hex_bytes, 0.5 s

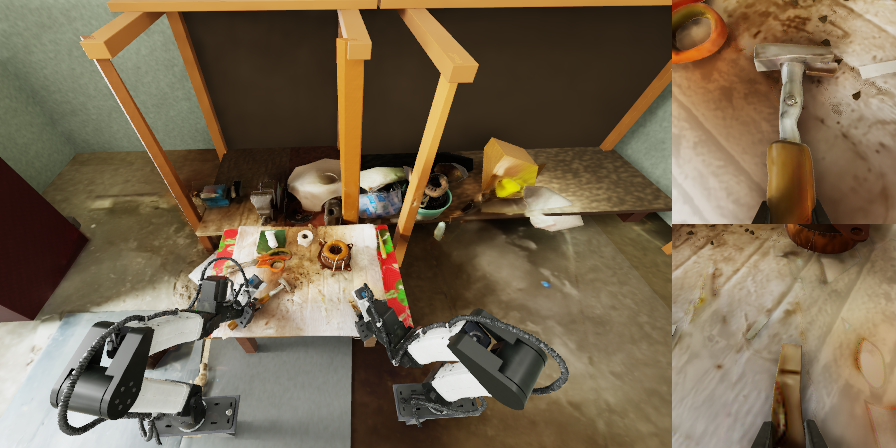R 75 857 374, -42 61 67, 84 -1 54, 18. L -242 853 398, 48 71 51, 72 1 -69, 21. Camera 870, 0 76 65, 100 0 0

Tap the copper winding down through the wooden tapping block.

7F48058027F77FD7F9FFF8077FB80080B808806FFF
